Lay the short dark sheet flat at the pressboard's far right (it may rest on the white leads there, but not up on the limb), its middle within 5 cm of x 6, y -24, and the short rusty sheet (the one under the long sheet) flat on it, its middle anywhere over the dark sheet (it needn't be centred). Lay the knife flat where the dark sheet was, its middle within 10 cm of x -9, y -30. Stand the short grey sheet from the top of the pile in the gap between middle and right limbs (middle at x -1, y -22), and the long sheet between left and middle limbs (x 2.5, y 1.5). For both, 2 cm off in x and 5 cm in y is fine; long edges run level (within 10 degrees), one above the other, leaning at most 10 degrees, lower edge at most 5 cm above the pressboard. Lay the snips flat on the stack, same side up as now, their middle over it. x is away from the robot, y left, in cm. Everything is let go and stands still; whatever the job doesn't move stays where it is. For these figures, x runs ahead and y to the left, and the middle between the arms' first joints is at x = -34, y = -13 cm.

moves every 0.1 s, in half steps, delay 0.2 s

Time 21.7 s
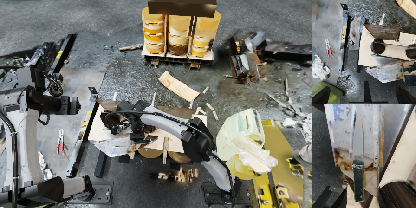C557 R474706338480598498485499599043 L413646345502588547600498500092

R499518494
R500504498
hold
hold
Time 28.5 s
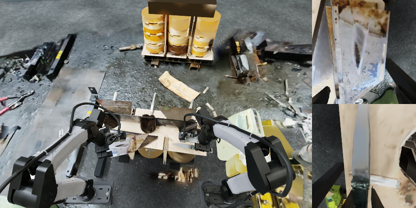C557 R550717329482598500514503599022 L443710327519598505522501402092

R500508504
R500510504
R500506504
hold
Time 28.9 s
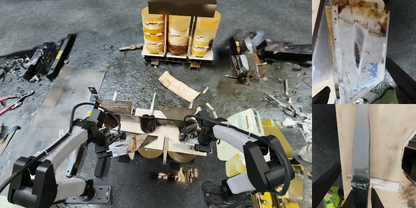C557 R551720329482598500514502599022 L443710327519598505521501402092

hold
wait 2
R500500502502500502526
R500500502502500502526
R500498500500500500516
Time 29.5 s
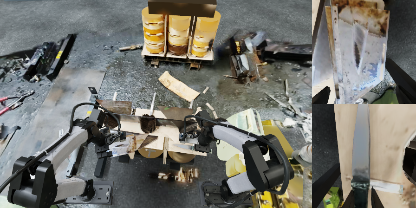C557 R551720329481598501514502599027 L443710327519598505521501402092

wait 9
R500496502
R500496502
R500498504
R500496504
R500498504
R500496504
R500498504
R499490508506500501500 L502510500
R497480510510500503500 L502520500
R513462513513502505505 L502536498
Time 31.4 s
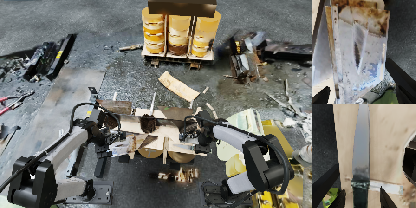C557 R551721329481598501514502599047 L443710327519598506521501402092

R529448511513502507505 L502546496
R547442511509502507513 L501538494
R555440510507500509511 L501526492
R553442508505498511505 L502518496
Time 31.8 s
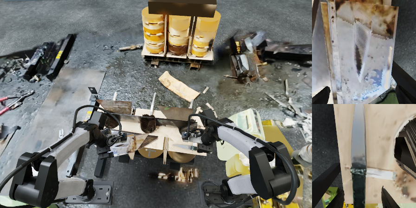C557 R555715329480598505517499598054 L443715328520598506521502402092

R551442507505496511530 L502516496
R551442507507496511530 L502514496
R553440506507494511514 L502514498
R533456508507492511500 L502510498
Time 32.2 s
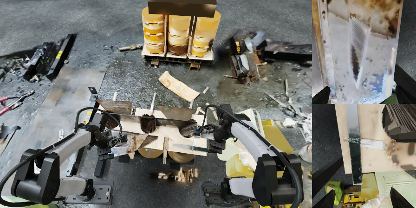C557 R566706329479598504522501598084 L443719327519598506521502402092

R535456510509492509500 L502506496
R541454504505494510500 L502504496
R547452507505496510500 L502504496
R535464510507496509500 L502504496
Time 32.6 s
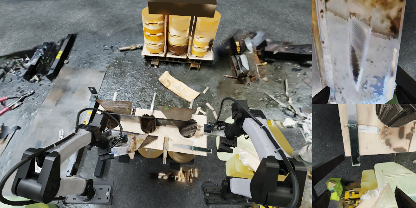C557 R575699329476597504523502597091 L443719327520598506521502402092

R527474507505494510500 L502504496
R523478504503496508500 L502504496
R521478506503496508500 L502504496
R517482506503496508500 L502504496
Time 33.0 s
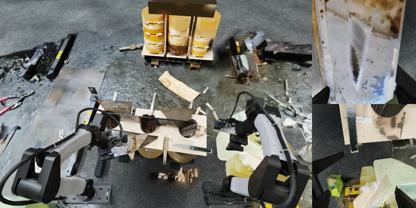C557 R583692329474596505524501597091 L443719327519598506521502402092

R513486507503496508500 L502504496
R509488507503498508500 L502504496
R503492506503498506500 L502504496
R503494506501498506500 L502504496
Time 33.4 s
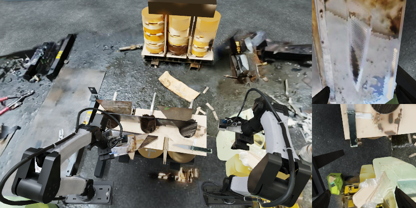C557 R587689329473596505523501597091 L443720327519598506521502402092

R505492506501500508500 L502504496
R509490505501500508500 L502504496
R505492506501500506500 L502504496
R499496506503500506500 L502504496
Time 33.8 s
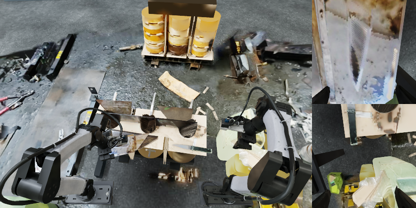C557 R588688329473596505523502597091 L443720327519598506521502402092

R497500506503500506500 L502504496
R496500504501500506500 L502504496
R496500504501500506500 L502504496
R495500507501500506500 L502504496
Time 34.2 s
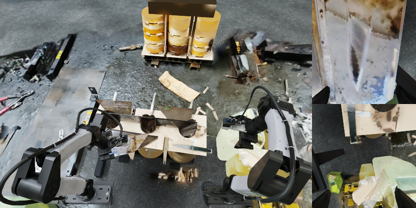C557 R589687329473596505523501597091 L443720327519598506521502402092

R494500505 L502504496
R496500504 L502504496
L502504496
L502504496
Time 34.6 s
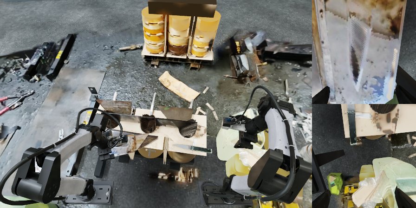C557 R589687329471595505523502597091 L443720327519598506521502402092

L502504496
L502504496
L502504496
L502504496
L502504496498500498483
L502504496498500498483
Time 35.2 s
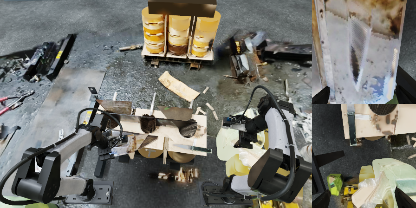C557 R588687330470595505523502597091 L443720327519598506521502402092

L503504490496500496492
L503504490496500496493
L503502490496500496493
L503502490496500496493
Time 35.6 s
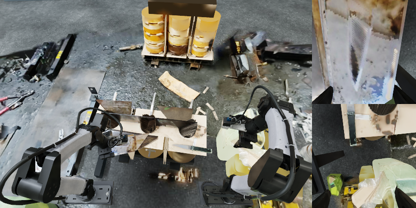C557 R588687330470595505523502597091 L443720328519598508521504402082

L503502490
L503502492
L503502492
L503502492
L503502492
L503502492
L503502492
L503502492
L503502492
L503502492
L503502492
L503502492
L503502492
L502494500500500496490
L502486504504500496490
L504462504504502496504
L508438501502502498500
L534434518520502500490
L562432554546504499490
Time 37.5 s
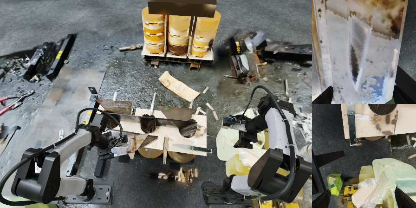C557 R588687330470595505523502597091 L443719325519598502521498402082

L578432566558500500504
L573438558559494504500
L566444553557490506490
L562444552557488506490
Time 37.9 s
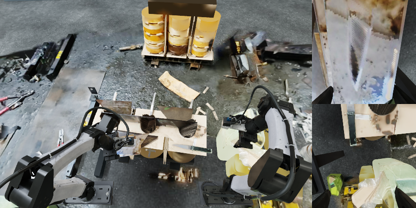C557 R588687330470595505523502597091 L454713326521597514513511401082

L560442552557486506504
L560438554559486504500
L562438556561486503490
L563438558561486503490
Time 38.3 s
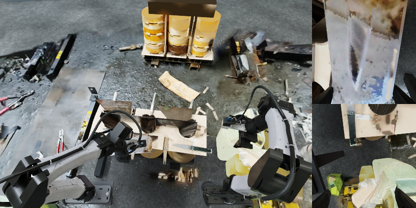C557 R588687330470595505523502597091 L468710329521591534508533406082

L561438560563486501504
L561430564564486499500
L559428564566486499490
L557428562566488501490
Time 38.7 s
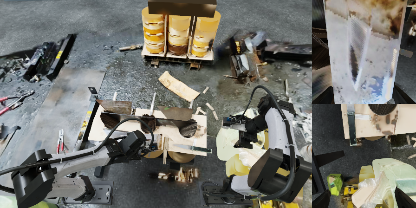C557 R588687330470595505523502597091 L480708332521581554505555416082

L557426562568488499504
L553428561569490503500
L545432560567490505490
L538440554565490509490
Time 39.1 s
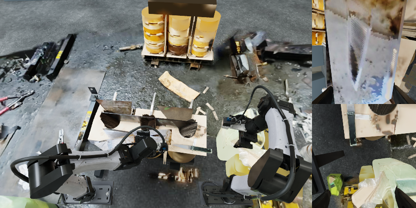C557 R588687330470595505523502597091 L492705338523563574506575434082

L532446551566490511504
L529452545564492515500
L525458542560490520490
L522464538553490522490
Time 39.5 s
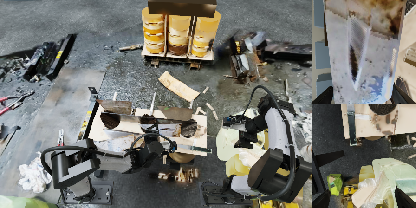C557 R588687330470595505523502597091 L503700345527535589510591461082

L515468529541488522504
L517462528536488516500
L523450528535488504490
L525450527530490501490
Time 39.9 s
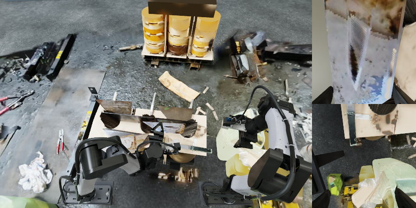C557 R588687330470595505523502597091 L507701349527515595502599483082

L519458524526490503504
L515456523520488500500
L511460525516488496490
L507458529513488493490
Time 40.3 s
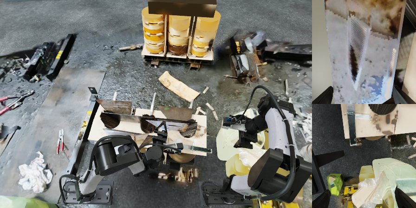C557 R588687330470595505523502597091 L510700350528504596498600496082

L505460532513488489504
L505460530511490489500
L503460528509490487490
L502458522509490487490
